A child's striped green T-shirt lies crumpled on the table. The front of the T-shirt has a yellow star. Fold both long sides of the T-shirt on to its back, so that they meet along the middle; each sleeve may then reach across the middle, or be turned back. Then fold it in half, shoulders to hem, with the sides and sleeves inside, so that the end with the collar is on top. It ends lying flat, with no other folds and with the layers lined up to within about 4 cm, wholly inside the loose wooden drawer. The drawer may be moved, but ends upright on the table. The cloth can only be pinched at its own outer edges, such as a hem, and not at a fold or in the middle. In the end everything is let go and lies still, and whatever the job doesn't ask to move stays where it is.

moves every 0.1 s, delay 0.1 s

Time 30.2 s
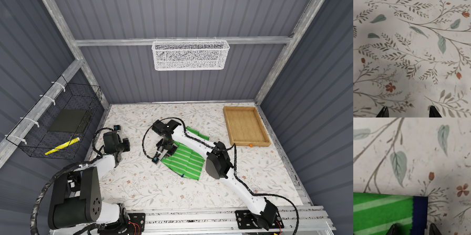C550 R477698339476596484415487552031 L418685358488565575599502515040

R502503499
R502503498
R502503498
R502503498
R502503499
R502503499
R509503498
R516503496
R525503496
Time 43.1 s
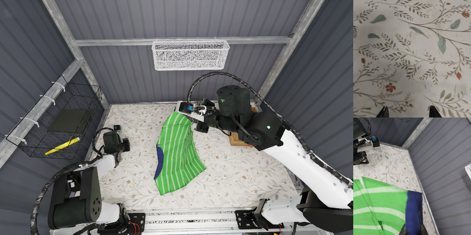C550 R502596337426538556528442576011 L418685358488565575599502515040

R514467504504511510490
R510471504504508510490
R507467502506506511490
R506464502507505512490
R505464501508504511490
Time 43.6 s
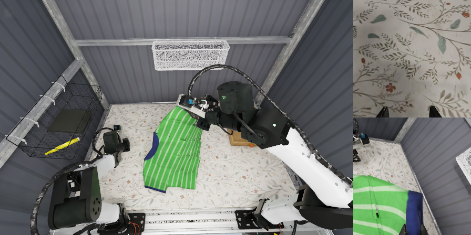C550 R504594338432540561535444575011 L418685358488565575599502515040

R504465500508502511490
R503468499507501510490
R502475498506500508490
R501483498504500505490
R499492499502499502490
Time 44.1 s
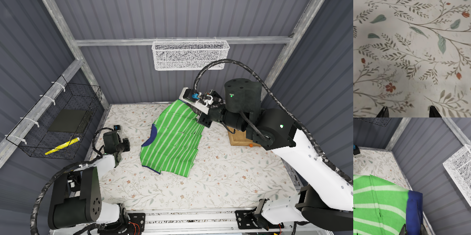C550 R506587338431531566542443571011 L418685358488565575599502515040

R498499501
R498503501
R498505501
R498506501
R498506501
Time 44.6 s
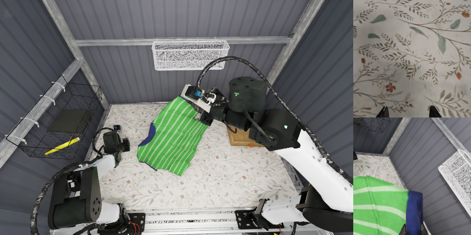C550 R506584338430528566543443570011 L418685358488565575599502515040

R498506501
R498506501
R498506501
R498506501
R498505501
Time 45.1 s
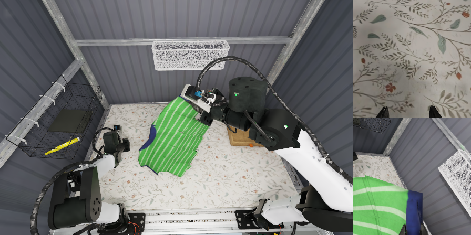C550 R506584338430528566543443570011 L418685358488565575599502515040

R499505501
R500504501
R500502500
R500502499
R500502500
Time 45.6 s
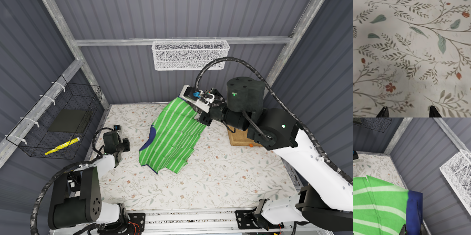C550 R505585338430529565542443570011 L418685358488565575599502515040

R501502500
hold
hold
hold
hold
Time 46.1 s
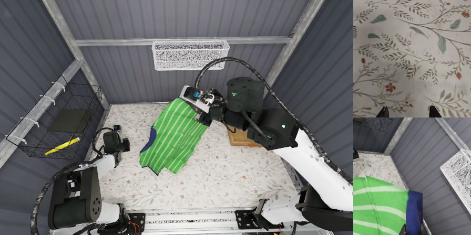C550 R505585338430529565542443570011 L418685358488565575599502515040

hold
hold
hold
hold
hold
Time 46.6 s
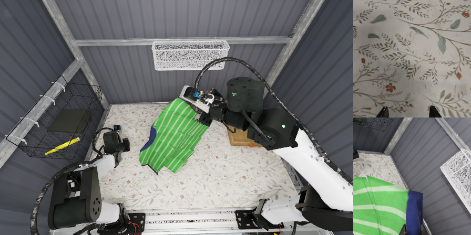C550 R505585338430529565542443570011 L418685358488565575599502515040

hold
hold
hold
hold
hold
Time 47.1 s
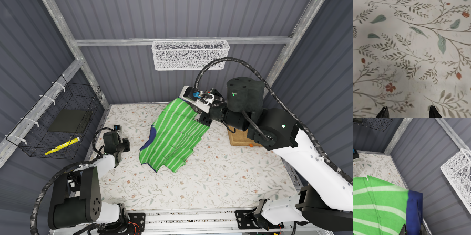C550 R505585338430529565542443570011 L418685358488565575599502515040

hold
hold
hold
hold
hold
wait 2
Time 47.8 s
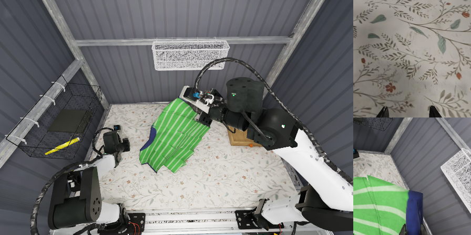C550 R505586338430530565542443571011 L418685358488565575599502515040

hold
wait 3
R502500497493503503490
R503501493486505506490
R505501490480507509490
R505500488477508511490
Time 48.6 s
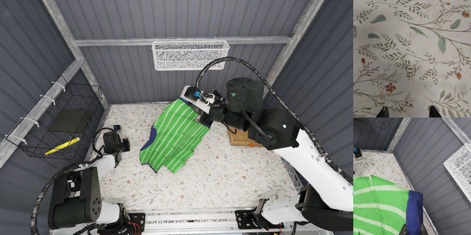C550 R506586337431532565544449573011 L418685358488565575599502515040

R503502489475508511490
R501505489473507511490
R496505488473504512490
R492504486473501513490
R488501484474498515490
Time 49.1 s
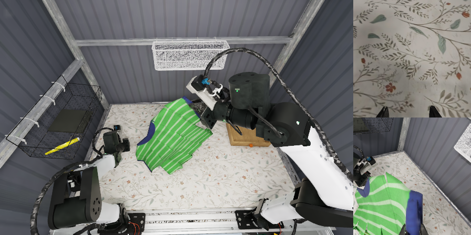C550 R507585333431540560556477580011 L418685358488565575599502515040

R484498485475496516490
R481495485476493517490
R479492485477491518490
R477490486478490519490
R475486486480489520490
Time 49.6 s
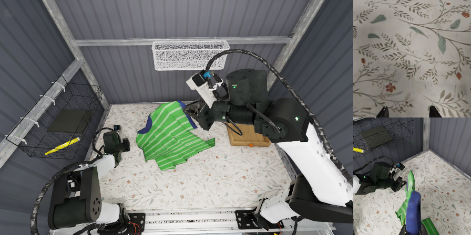C550 R502585327420541544552511585011 L418685358488565575599502515040

R471481487482488522490
R469481488483487522490
R466480489484487523490
R464477488485487524490
R461472487487488525490
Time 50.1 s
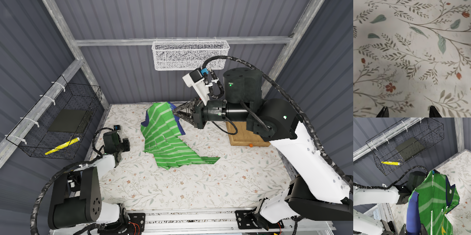C550 R493582322408529525536541584011 L418685358488565575599502515040

R460467485488488526490
R457462482490488527490
R456462483492490527490
R465468488494493522490
R463465488495494523490
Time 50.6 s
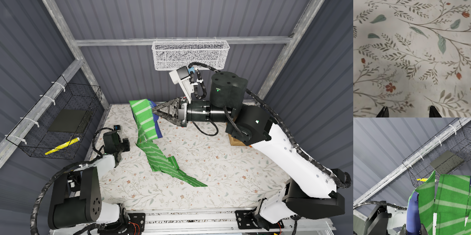C550 R478574317401506511512561578011 L418685358488565575599502515040

R459460487495495526490
R452455483495494529490
R450451484495496531490
R470455491497499525490
R492460498499502519490
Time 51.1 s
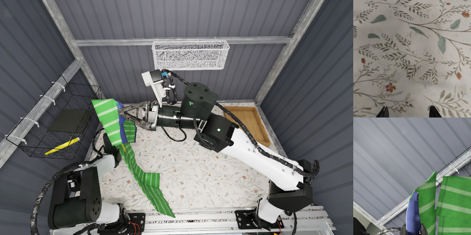C550 R458568310401483501489568572011 L418685358488565575599502515040

R508465501501503514490
R511468502502504511490
R509473502502503509490
R508476502502503508490
R507481501502503506490
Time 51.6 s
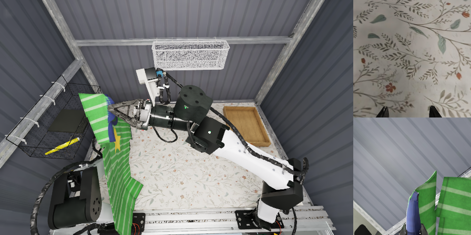C550 R456562309404474501482568572011 L418685358488565575599502515040

R503492502501502503490
R499500502
R499503501
R499503501
R498503500
